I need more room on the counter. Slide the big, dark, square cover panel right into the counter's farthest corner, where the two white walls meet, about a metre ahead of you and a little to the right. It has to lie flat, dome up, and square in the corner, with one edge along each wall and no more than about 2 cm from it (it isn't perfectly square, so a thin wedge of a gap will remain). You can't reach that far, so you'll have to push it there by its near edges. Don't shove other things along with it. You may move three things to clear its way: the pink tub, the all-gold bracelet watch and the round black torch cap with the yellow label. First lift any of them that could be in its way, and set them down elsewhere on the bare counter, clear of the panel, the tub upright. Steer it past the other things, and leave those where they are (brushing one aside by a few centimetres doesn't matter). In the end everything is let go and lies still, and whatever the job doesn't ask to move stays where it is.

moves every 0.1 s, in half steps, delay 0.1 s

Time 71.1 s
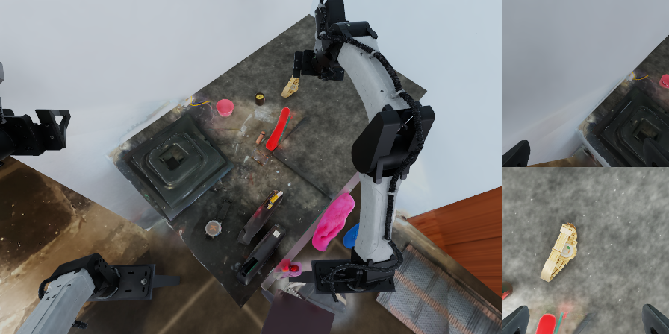C566 R553645392505587548600498494094 L410599316497554584600502502094

R450554562518516500500
R470528548517514499500
R489508530514512499500
R498492523513510498500
R503490521511508499500
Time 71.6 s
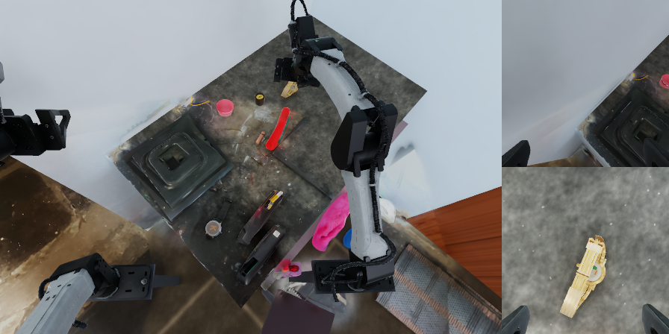C566 R544656399506585552599499490094 L410599316497554584600502502094

R502492515508506497500
R502494513507506498500
R502494513505506497500
R501494511505504497500
R499498507
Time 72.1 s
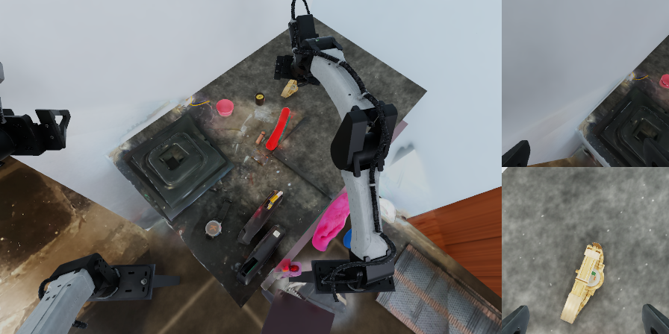C566 R544655401507584554599499488094 L410599316497554584600502502094

R499508499
R499510499
R499510499
R500510500
R500504500
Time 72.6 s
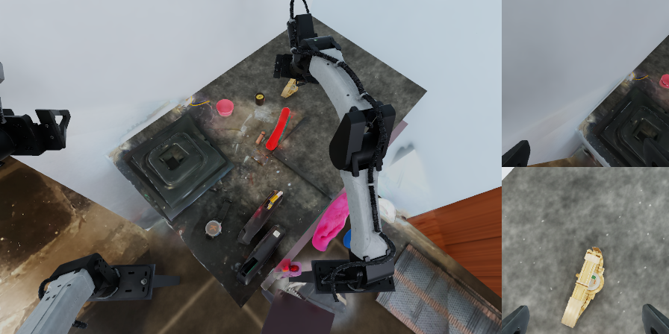C566 R544655402509583555599498487094 L410599316497554584600502502094

hold
R500496500
hold
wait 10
R503524505501504501486
R505550510501508501486
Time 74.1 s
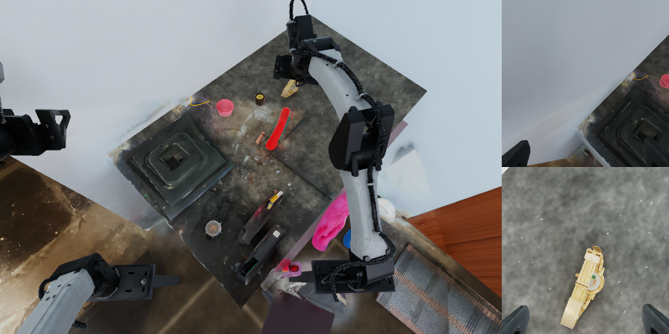C566 R544656402509583555599498487091 L410599316497554584600502502094

R506554508499508501492
R510566507497510500500
R512572508496510499500
R513574506496510499500
R514574505494510497500
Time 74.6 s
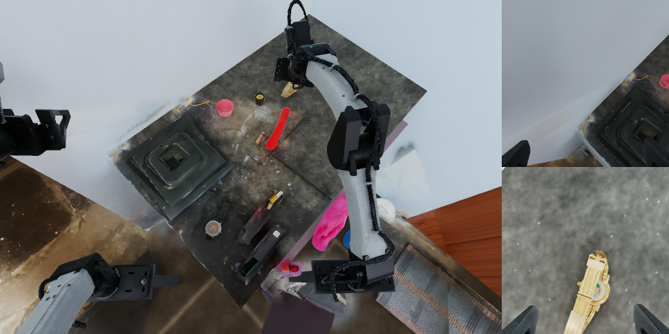C566 R544661404509582557599500484080 L410599316497554584600502502094

R514564502497510497500
R513554501497508497500
R513548501497508497500
R513546501497508497500
R514550499497508497500
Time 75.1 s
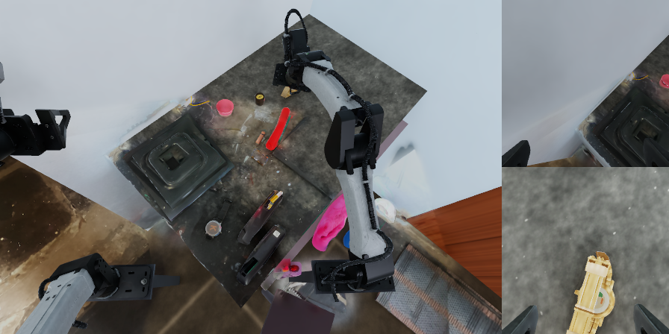C566 R544667405511582556598500481080 L410599316497554584600502502094

R516548501497508497500
R514544499497506497500
R512542495494506497500
R512538492494504497500
R512534492494504497500
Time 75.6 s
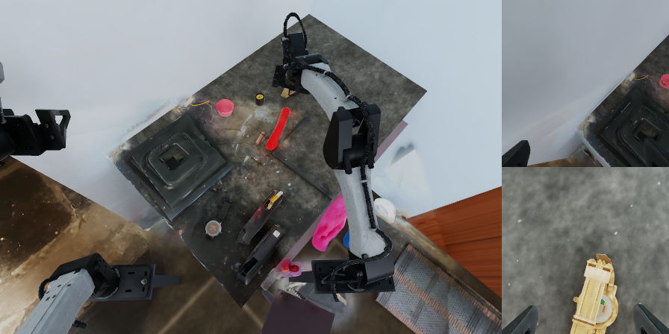C566 R544670406512582557598500479080 L410599316497554584600502502094

R512532492494504497500
R512532492494504497500
R509530492494504497500
R508526494494502497500
R507516495
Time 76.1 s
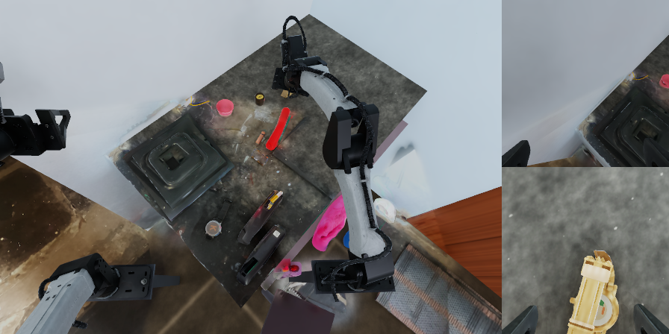C566 R545673406513582555598500478080 L410599316497554584600502502094

R504504498
R504500498
R504500498
R504500498
R504500498
R504500498
R504500498
hold
R504500498
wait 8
R503500497500500500460
R501500499500500500460
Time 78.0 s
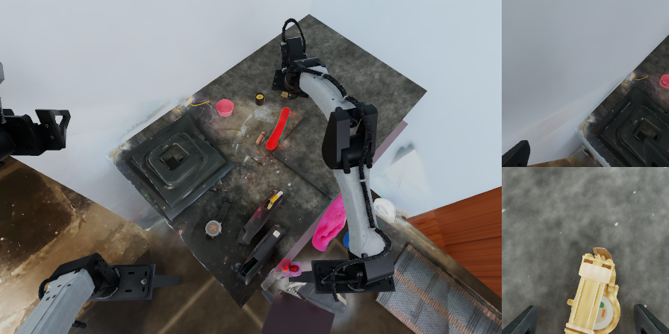C566 R545674406513583555597499478070 L410599316497554584600502502094

R501500499500500500472
R496500496499500499489
R496500496499500499489
R497500497500500500489
R497500497
R497500497
R497500497
R497500497
R497500497
R497500497
R497500497
R497500497
R498464496
R498426496
R522398485
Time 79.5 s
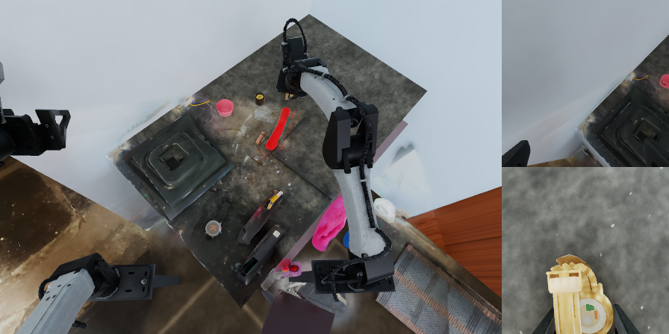C566 R546674405514583553597498477043 L410599316497554584600502502094

R543376479
R562386475510498504490
R574384480519496506490
R562388497526492510490
R549400509532490512490
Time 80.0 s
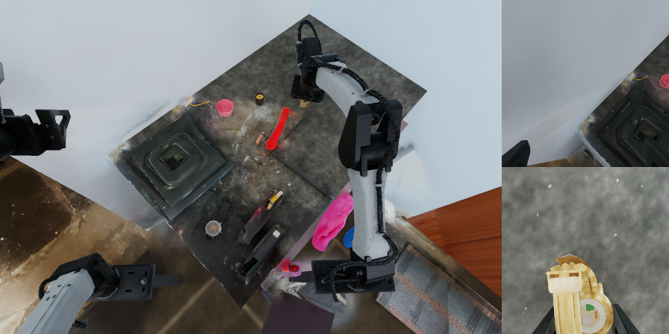C566 R560670392520589541596490475043 L410599316497554584600502502094

R540408515533488514490
R535414515533486514490
R539410516535486512490
R545406519536486511490
R541406520536488511490
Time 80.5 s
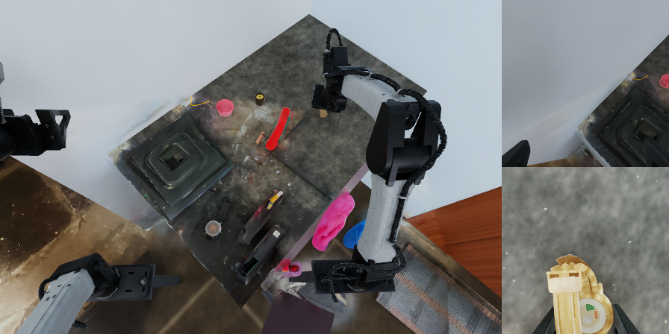C566 R574670382518590540597491476043 L410599316497554584600502502094

R545408519536488511490
R546410517536486511490
R545414516535486509490
R548418516535486509490
R549422517536484508490
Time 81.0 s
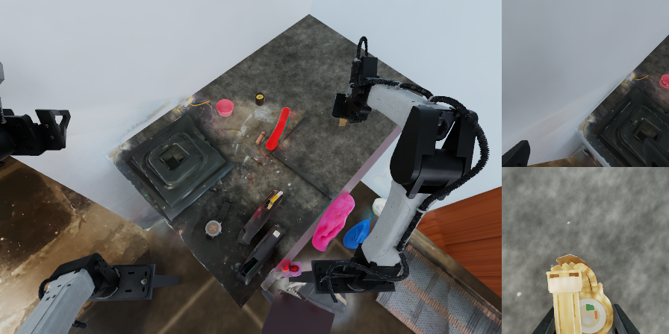C566 R588669374516590541597493476043 L410599316497554584600502502094

R545426519534484507490
R534446531534484507490
R518460543536486505490
R507468549534486504490
R501468552534486504490
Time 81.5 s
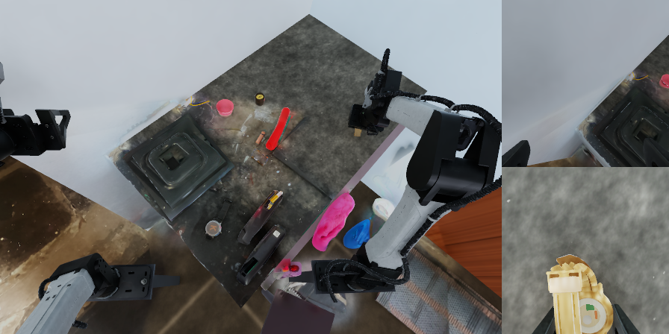C566 R599672367515590541597494478043 L410599316497554584600502502094

R499458558534488504490
R497464557531490504490
R495468557529490504490
R490474556529490504490
R490480553526492504490
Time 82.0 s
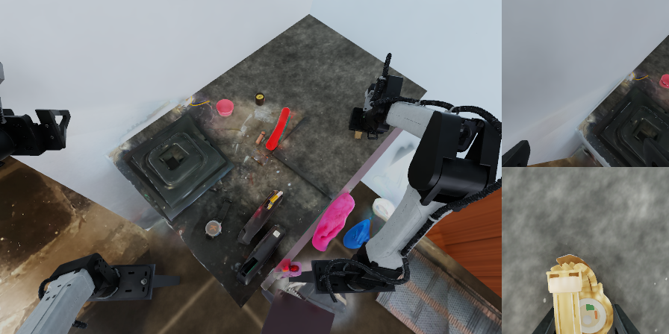C566 R601674368514588546598495479043 L410599316497554584600502502094

R490486550524492506490
R491490549522492506490
R490496544519492506490
R490498542519492506490
R489498536516492506490
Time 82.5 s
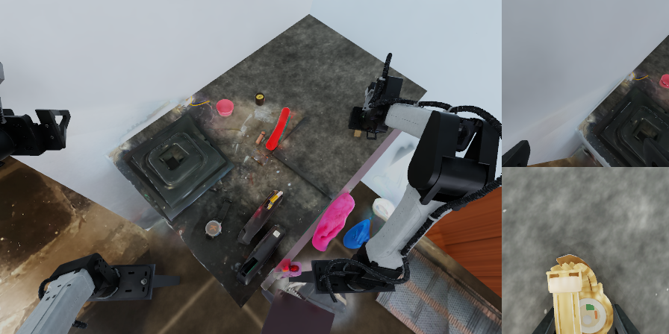C566 R601674370515586549598495479043 L410599316497554584600502502094

R489498533513492506490
R489498530513492506490
R489498530513492506490
R489498530513492506490
R489498525510492507490
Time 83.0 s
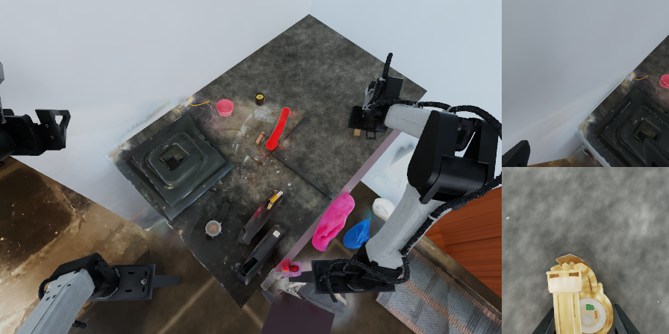C566 R601674372514584552598496480043 L410599316497554584600502502094

R490498518507494504490
R493496510
R495496509
R495496506
R496496504
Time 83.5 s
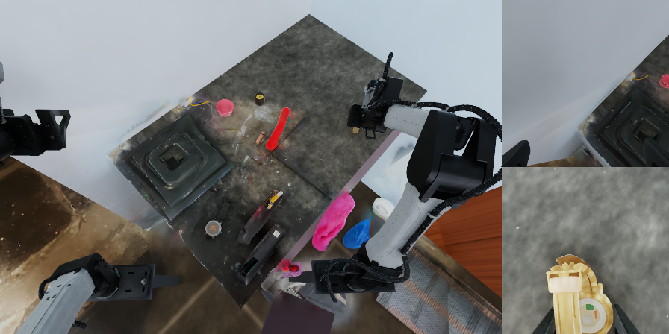C566 R600674374511583555598499482043 L410599316497554584600502502094

R497496503
R497496503
R497496503500500500522
R497496503500500500522
R500498503500500500515
hold
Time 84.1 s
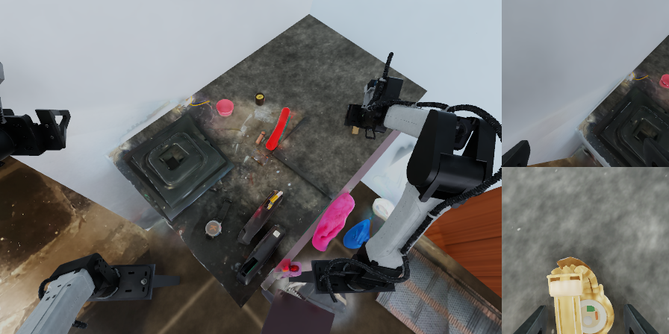C566 R600674374511582556598499482063 L410599316497554584600502502094

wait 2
R500460494
R498424487
R474398487500498500500
R452372494503496500500
R425374508507484498500
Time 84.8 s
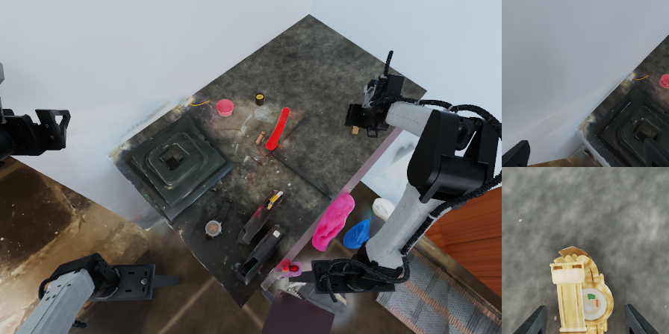C566 R599672372509586551599499483063 L410599316497554584600502502094

R412394515507476498500
R431428505504480498500
R433446499501480499500
R429448504501478499500
R421442513504476498500
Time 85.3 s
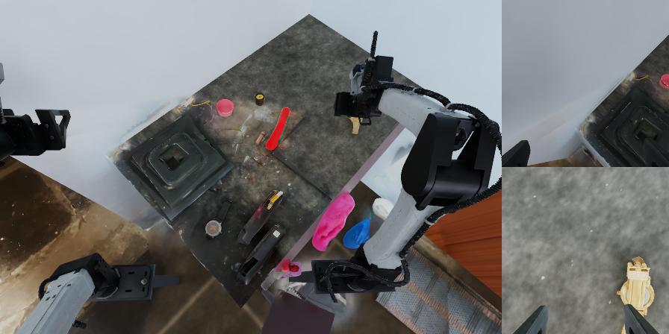C566 R584662375502586551600499497063 L410599316497554584600502502094

R413444516506474500500
R411456512503474500500
R420470509500478500500
R417478509497476500500
R414482509496474499500
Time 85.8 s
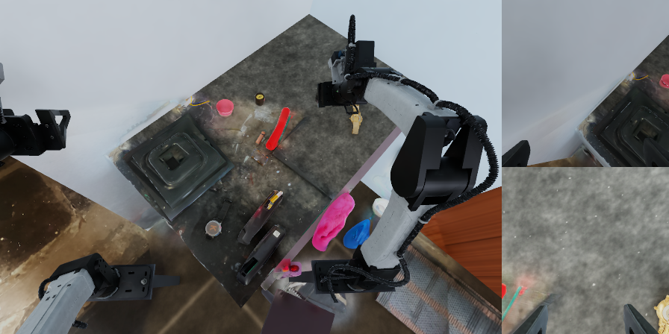C566 R567654379494585552599499514063 L410599316497554584600502502094

R418482507496474499500
R414484506496478499500
R414488503496482499500
R417492503497486500500
R418498502497488500500
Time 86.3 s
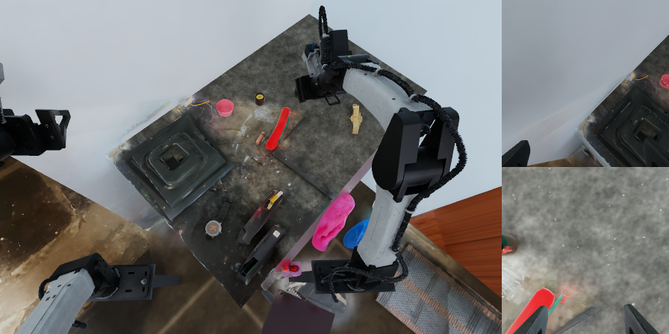C566 R549653382486586549596499529063 L410599316497554584600502502094

R418500505499492499500
R422500506499494499500
R424500507500496500500
R434500505
R447498506500502500500
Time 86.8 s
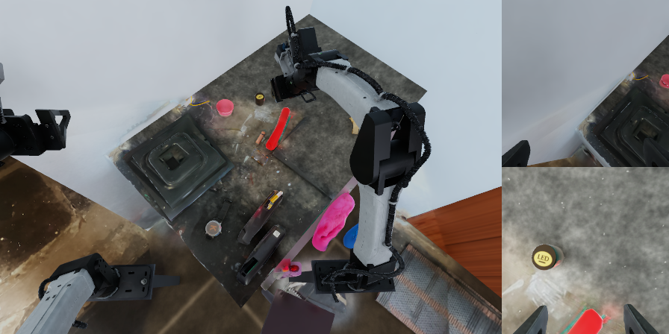C566 R531655383481587545592500539063 L410599316497554584600502502094

R456496507500504497500
R473494506
R480494504501506496500
R486494501501506496500
R488494505501506496500
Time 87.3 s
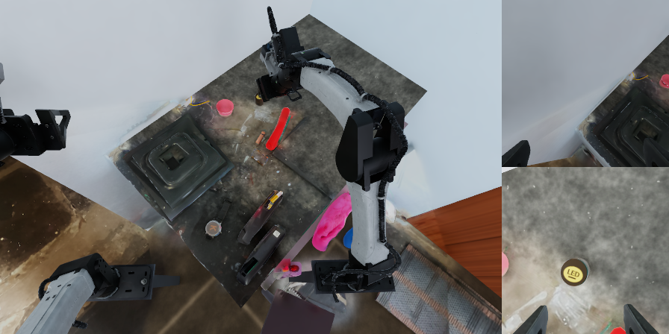C566 R522656384479587544591501542063 L410599316497554584600502502094

R488492505503506497500
R488492505503506497500
R489492503503506497500
R488492505503506497500
R490492505503506497500
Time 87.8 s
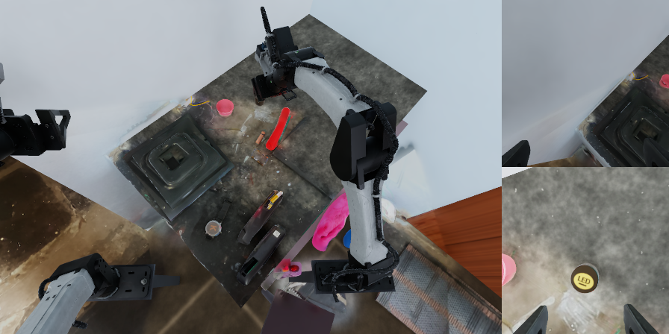C566 R518657384478587543590502543063 L410599316497554584600502502094

R497492503501506496500
R503492503501506496500
R506490503503508497500
R506490503504508496500
R506490503504506496500
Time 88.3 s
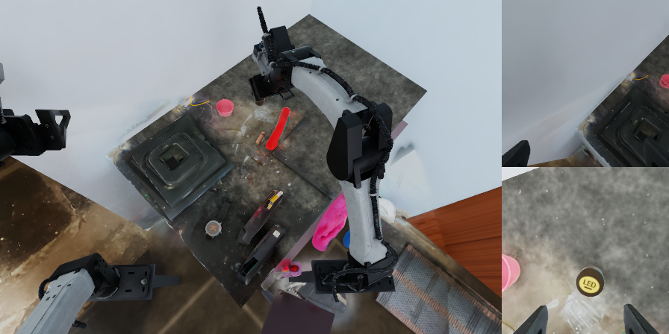C566 R517657384478588543590502543063 L410599316497554584600502502094

R504490501503506497500
R501490501
R501492501
R501490501
R499490501
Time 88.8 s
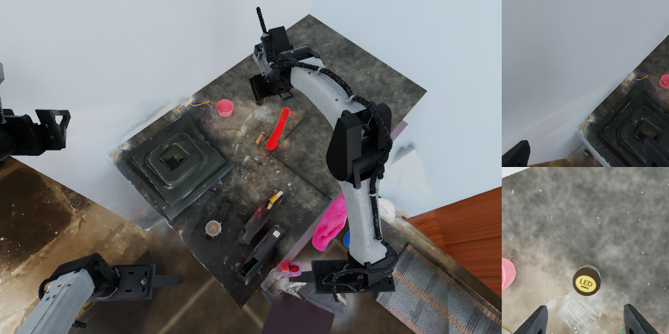C566 R518657384481588544591500541063 L410599316497554584600502502094

R499490501
R499490501
R499492501
R499492501
R499494501
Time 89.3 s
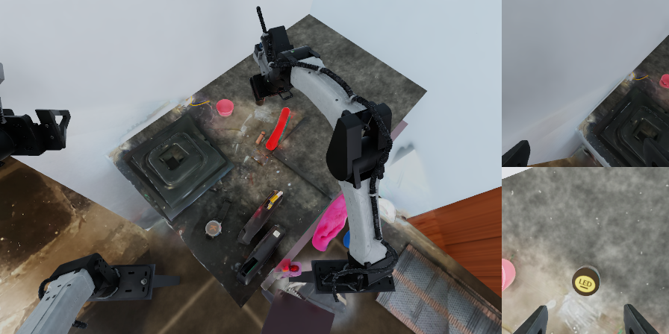C566 R518657385481588544591500540063 L410599316497554584600502502094

R497494500
R499496499
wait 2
R496524504
R495544509
R495560512
R495572512
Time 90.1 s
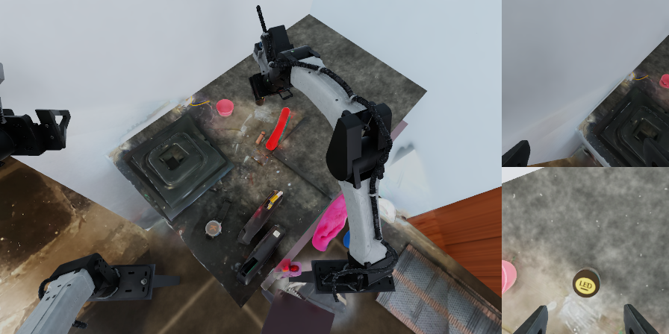C566 R517657385480587545591500540063 L410599316497554584600502502094

R493580510
R495582509
R496582507
R499578504
R497572503
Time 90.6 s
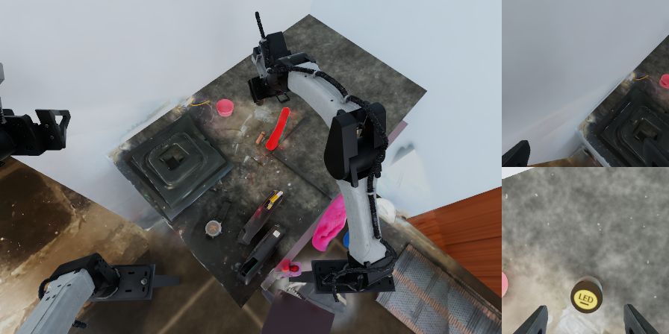C566 R517661387480586546591500540063 L410599316497554584600502502094

R499570501
R499570501
R499572501
R500568500494500497500
R500562497494500497500
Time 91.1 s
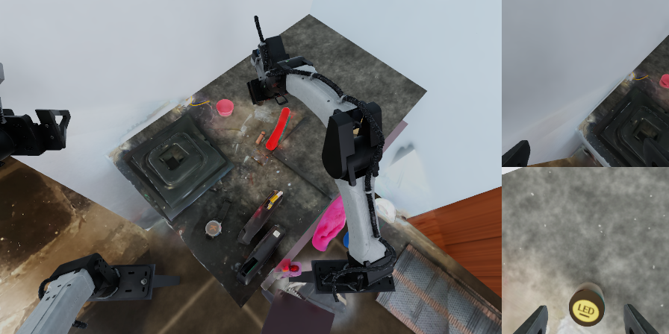C566 R516665388480586547591500540063 L410599316497554584600502502094

R501556496
R501554496
R503554494494500497500
R501552496494500497500
R503548494494500497500
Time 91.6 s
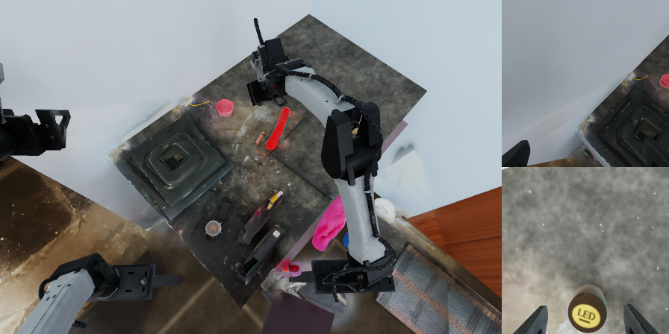C566 R516667388480586546591500540063 L410599316497554584600502502094

R503532497
R501512499
R499494504
R499492504
R499492501
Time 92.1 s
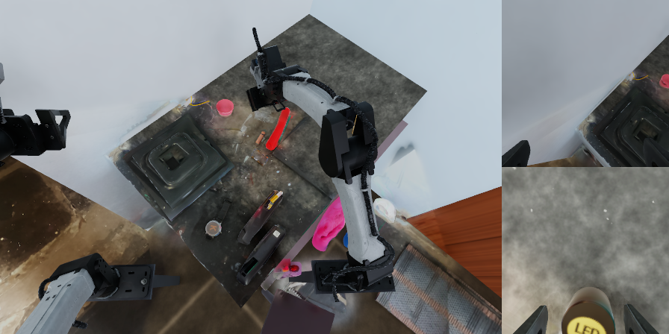C566 R516673388481588544591500540063 L410599316497554584600502502094

R500494500
R500494500
R500494500
R500494500
R500494500
R500494500
R500494500
R500494500
R500494500
R500494500
R500494500
R500494500
R500496500
R500494500500500500460
R500496500500500500460
R500496500500500500480
R500496500500500500494
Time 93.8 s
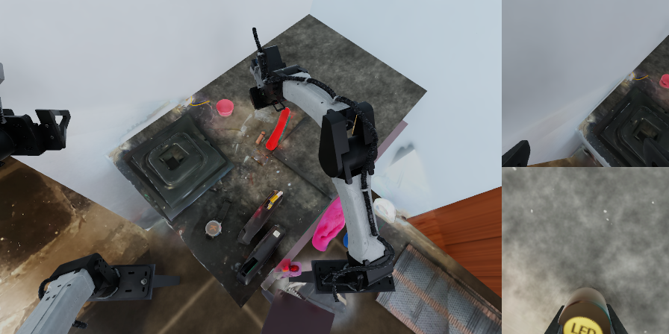C566 R516673388481588544591500540029 L410599316497554584600502502094

R500496500500500500494
R500496500500500500494
R500496500500500500504
R500496500
R500496500
R500496500
R500496500
R499496501
R500496500
R499496501
R499496501
R499496501
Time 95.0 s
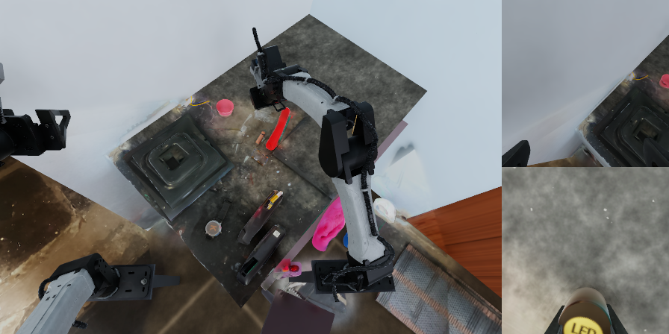C566 R516673387481588544591500540029 L410599316497554584600502502094

R500496503
R500496503
R499496501
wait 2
R499458501
R499420501
R512386495
R529378480
R560416457496506499500
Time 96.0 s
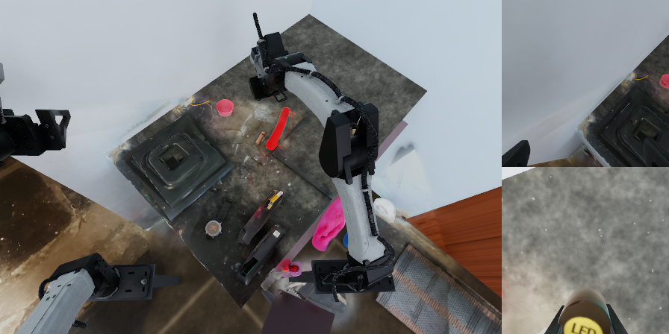C566 R516662389480587546591500540029 L410599316497554584600502502094

R578446449496512499500
R591476450496518499500
R591498461499520499500
R589508470503520500500
R585508471503520500500
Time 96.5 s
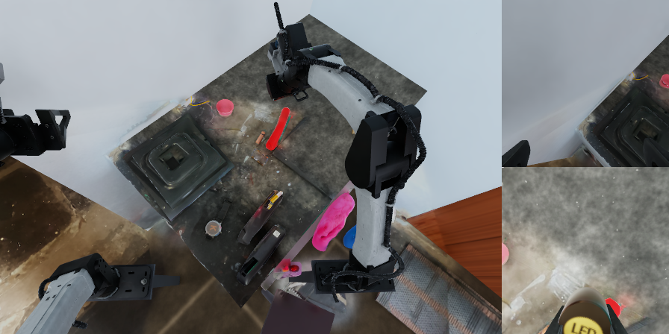C566 R528651378484589544594500534029 L410599316497554584600502502094

R585498474507520501500
R588492477510520501500
R588494474510520501500
R589496472508520500500
R588498471508520500500
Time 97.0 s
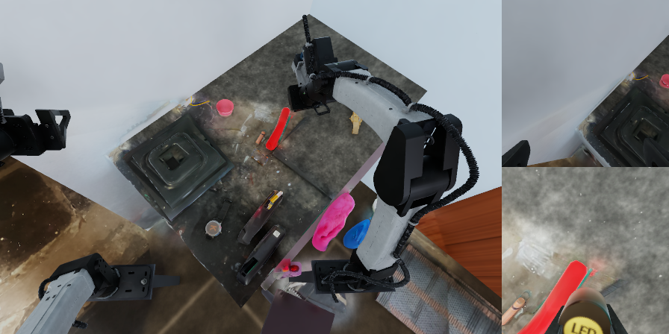C566 R544652369489589544597500524029 L410599316497554584600502502094

R587502468506518500500
R587502465506518500500
R587502465506518500500
R586504464506518500500
R583516464506516500500
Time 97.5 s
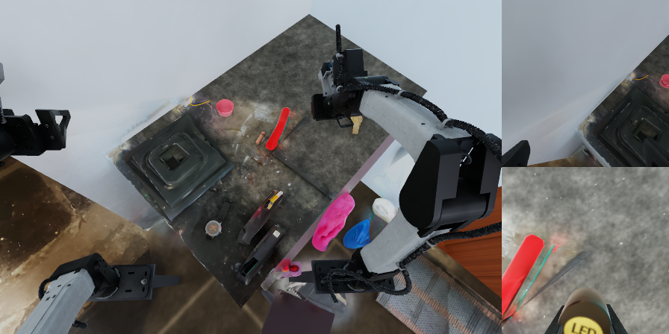C566 R561651361494589546599500512029 L410599316497554584600502502094

R580528464506516500500
R572534468504514498500
R551552482504508498500
R531562495506502500500
R518566500506498500500
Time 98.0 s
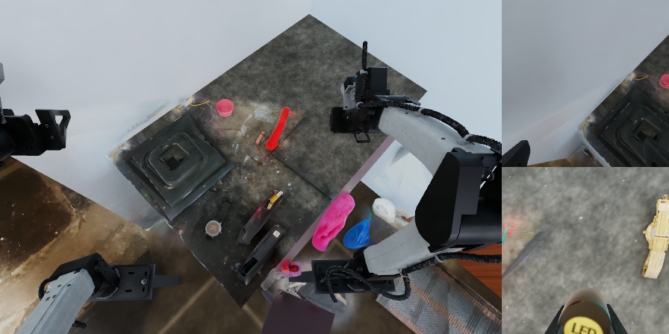C566 R574656354500588547600500501029 L410599316497554584600502502094

R513564504
R512556505
R509560502
R507564498
R507566495
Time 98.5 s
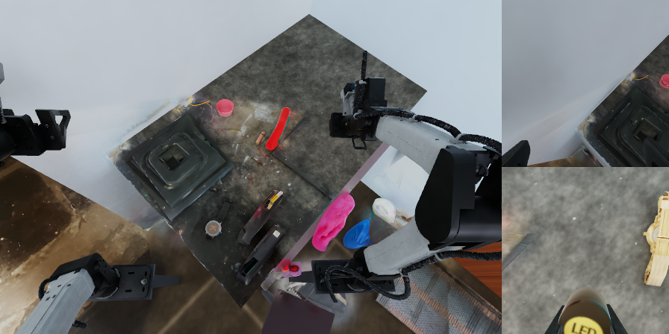C566 R575661356500586551600499500029 L410599316497554584600502502094

R507564493
R507560493
R507558493
R507558493
R507558490
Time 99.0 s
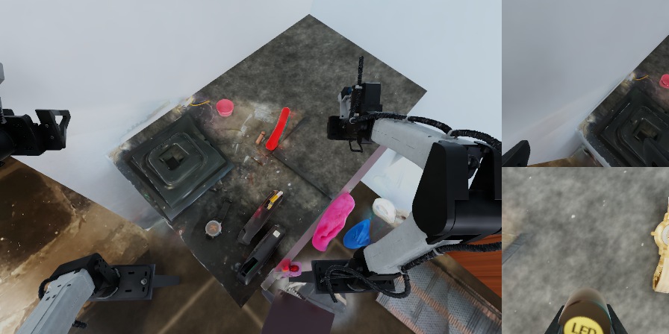C566 R575665356500586551600499500029 L410599316497554584600502502094

R506552487494498500500
R506548487494498500500
R506544487494498500500
R506542487493498499500
R508544485493498499500
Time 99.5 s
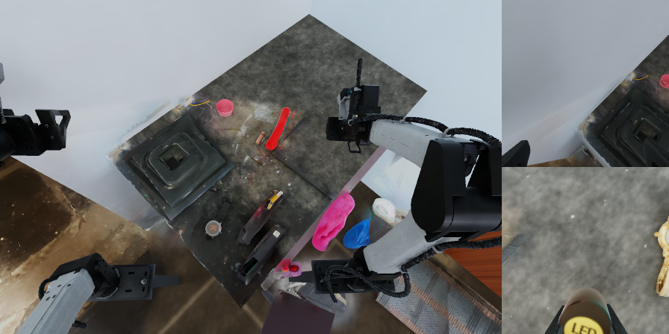C566 R575667357500586552600499500029 L410599316497554584600502502094

R506544484492498500500
R506538487493498499500
R504520493
R500504500
hold
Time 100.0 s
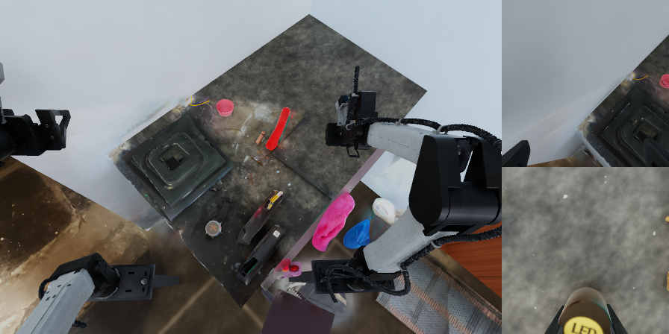C566 R576673355501587548600498501029 L410599316497554584600502502094

hold
hold
hold
hold
R499500499499500501540
R499500499499500501540
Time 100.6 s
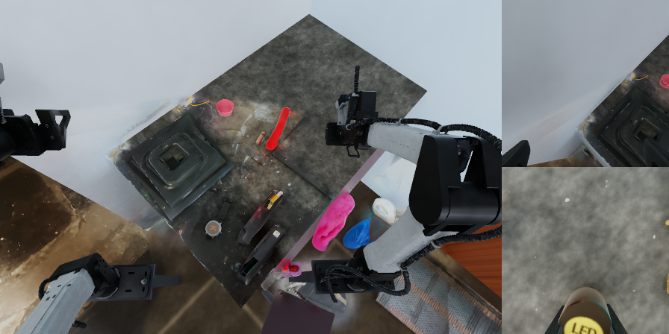C566 R576672355500587549600499502037 L410599316497554584600502502094

R500500497499500501540
R500500497499500501519
R500500497500502500509
hold
hold
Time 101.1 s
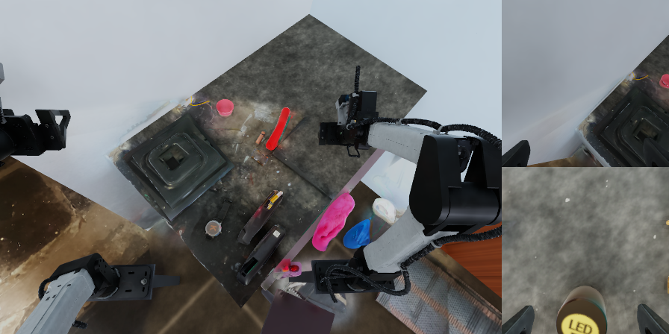C566 R576672355500587549600499502086 L410599316497554584600502502094

hold
R497460495
R494420489
R467400495500494500500
R444384512506488500500
R418406523506480500500
R410440516500478500500
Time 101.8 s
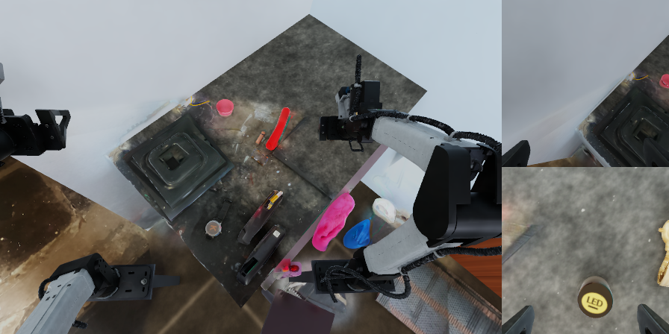C566 R571662355497587549600499506086 L410599316497554584600502502094

R418462510497478500500
R422472516499480499500
R418480520499478499500
R413486522496478499500
R411486522496476499500
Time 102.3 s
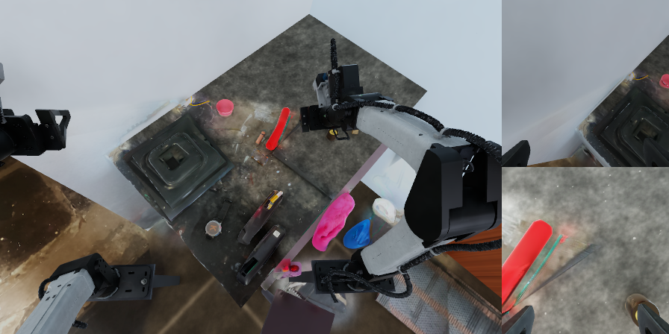C566 R555656359490587549598499521086 L410599316497554584600502502094

R409482523499476499500
R409482521499474499500
R408484519499472499500
R408486519497472500500
R409488518496470499500
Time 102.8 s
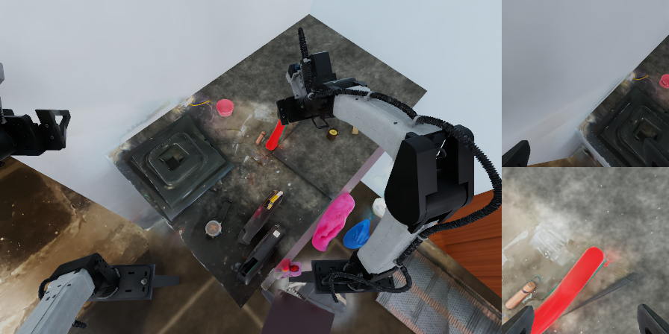C566 R538653364483586547594499535086 L410599316497554584600502502094

R406490518496474499500
R404494514496478499500
R404498511496482499500
R406502510496484499500
R407504511496488499500
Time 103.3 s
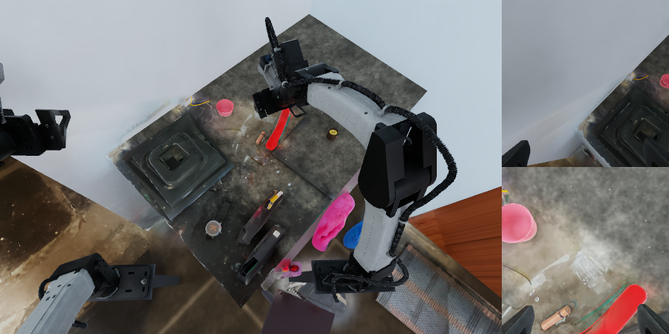C566 R519652368476586545588499548086 L410599316497554584600502502094

R411506512496490499500
R413506511496492499500
R421508510496494496500
R432508507496496496500
R446508503496498496500
